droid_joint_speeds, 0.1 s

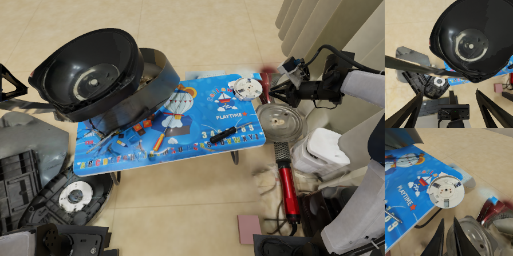R joints -13 128 89 -29 -49 -58, 499 -292 52, 42 69 -59, 84 -54 -4, 15. L joints 13 78 99 -84 7 11, 277 354 304, 48 -1 -88, 1 -100 1, 92. Camera 60 -29 587, 47 2 -88, 4 -100 0

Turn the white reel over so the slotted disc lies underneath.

[0.00, 0.05, -0.06, 0.11, 0.00, 0.02, 0.84, 0.00, 0.00, 0.00, 0.00, 0.00, 0.00, 0.00]
